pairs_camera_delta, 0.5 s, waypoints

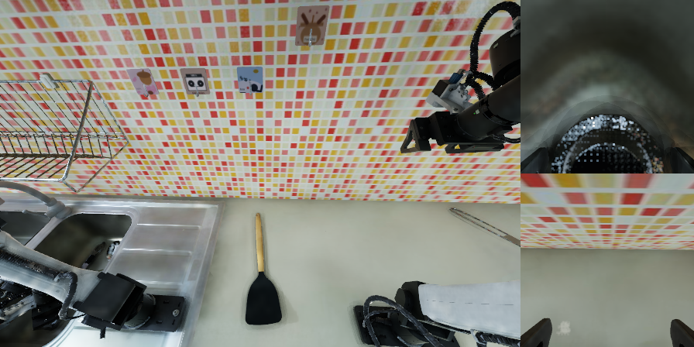R 375 -56 402, 5 31 95, 100 1 -6, 94. L -680 454 588, -31 88 36, -70 -47 54, 94. Camera 565, -3 -73 -68

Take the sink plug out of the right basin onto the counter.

L: position x=+4 y=+2 z=+5 rotation rx=+0.6 ry=+1.8 rz=+0.0 grip=-58
